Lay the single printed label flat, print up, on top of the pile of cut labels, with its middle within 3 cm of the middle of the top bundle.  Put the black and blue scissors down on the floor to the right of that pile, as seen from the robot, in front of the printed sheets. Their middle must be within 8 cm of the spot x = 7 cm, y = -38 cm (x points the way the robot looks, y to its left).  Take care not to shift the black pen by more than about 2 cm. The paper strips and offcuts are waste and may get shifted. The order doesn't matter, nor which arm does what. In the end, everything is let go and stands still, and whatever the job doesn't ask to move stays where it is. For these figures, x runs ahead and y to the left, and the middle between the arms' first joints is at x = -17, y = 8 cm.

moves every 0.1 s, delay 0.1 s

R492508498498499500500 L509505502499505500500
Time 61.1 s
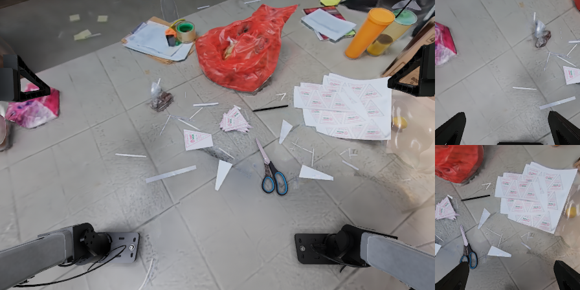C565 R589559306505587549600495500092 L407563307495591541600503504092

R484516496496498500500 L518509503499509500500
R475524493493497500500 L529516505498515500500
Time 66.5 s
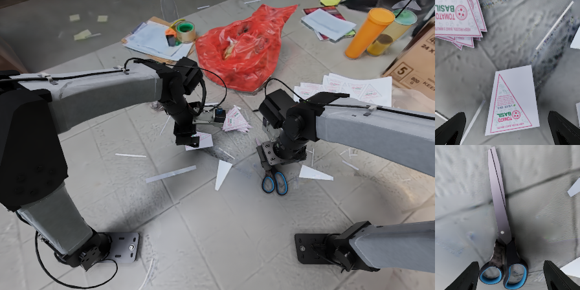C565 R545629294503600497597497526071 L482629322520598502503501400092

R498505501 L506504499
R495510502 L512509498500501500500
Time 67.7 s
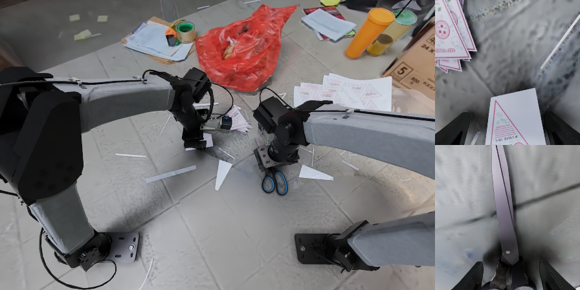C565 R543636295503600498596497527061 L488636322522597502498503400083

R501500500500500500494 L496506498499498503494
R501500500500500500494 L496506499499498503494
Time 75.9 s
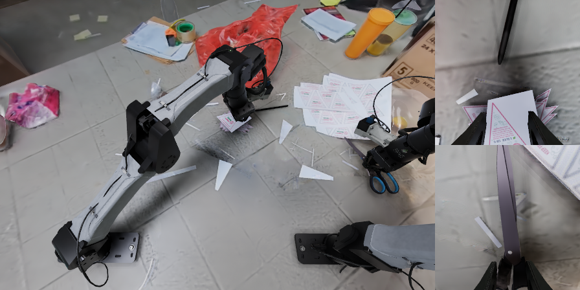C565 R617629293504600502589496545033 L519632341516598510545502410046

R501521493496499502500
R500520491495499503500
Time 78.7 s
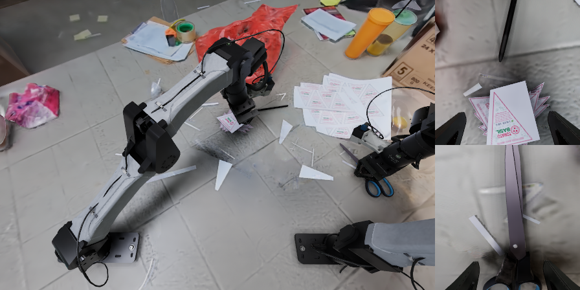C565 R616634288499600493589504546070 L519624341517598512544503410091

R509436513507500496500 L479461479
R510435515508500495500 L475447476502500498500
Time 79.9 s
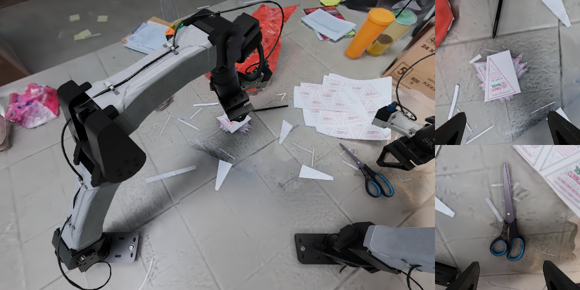C565 R618614292503600499589498546070 L511610332516598511544502410091

hold
hold
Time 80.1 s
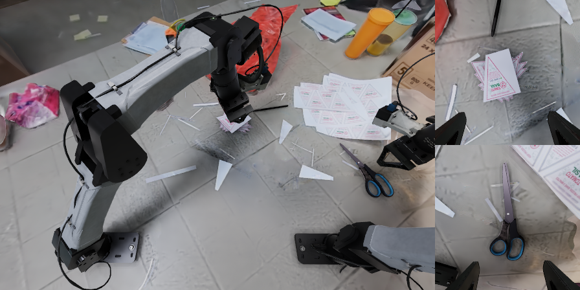C565 R618614292503600499589498546070 L511610332516598510544502410091

hold
hold
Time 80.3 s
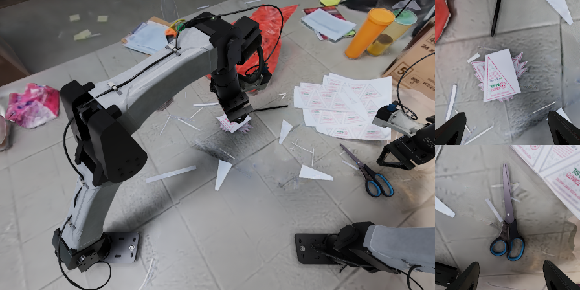C565 R618614292502600499589498546070 L511610332516598510544502410091

hold
hold
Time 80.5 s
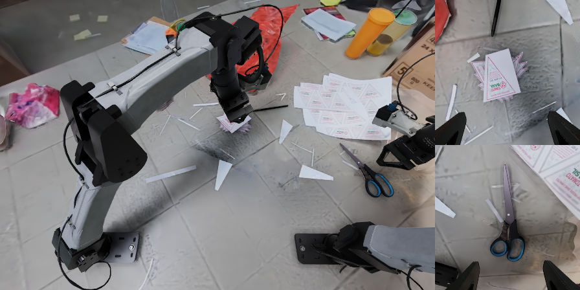C565 R618614292502600499589498546070 L511610332516598510544502410091

hold
hold
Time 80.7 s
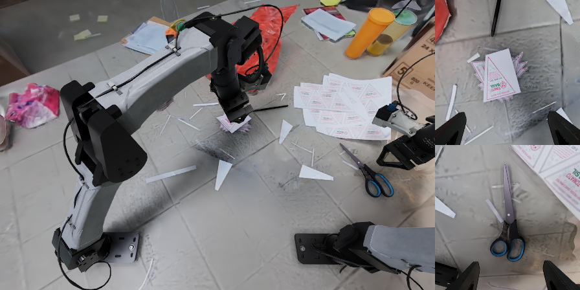C565 R618614292502600499589499546070 L511610332516598510544502410091

hold
hold
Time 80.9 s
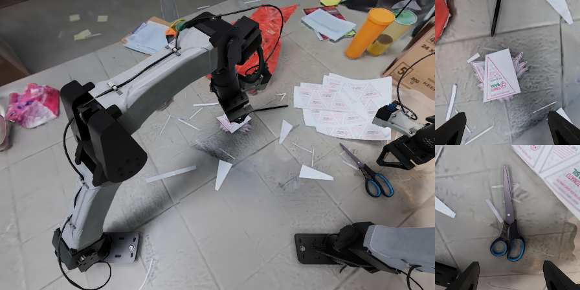C565 R618614292502600499589499546070 L511610332516598510544502410091

hold
hold
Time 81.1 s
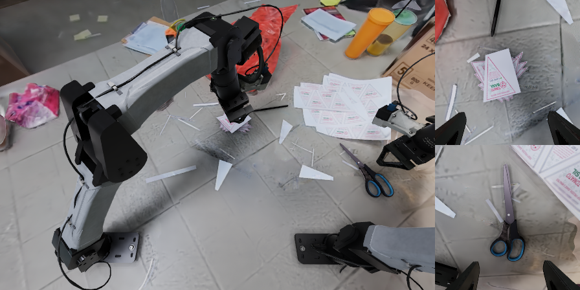C565 R618614292502600499589499546070 L511610332516598510544502410091

hold
hold
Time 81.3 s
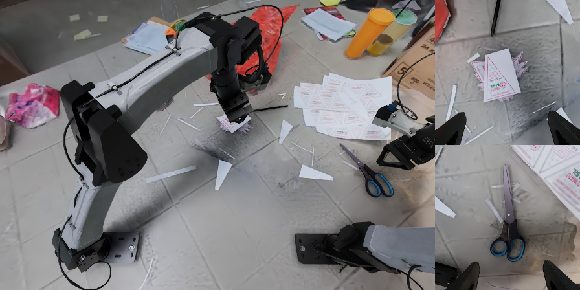C565 R618614292502600499589499546070 L511610332516598510544502410091

hold
hold
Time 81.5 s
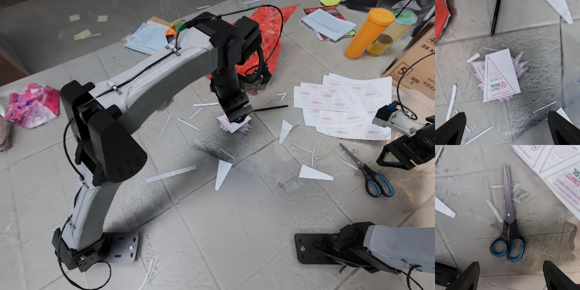C565 R618614292502600499589499546070 L511610332516598510544502410091

done
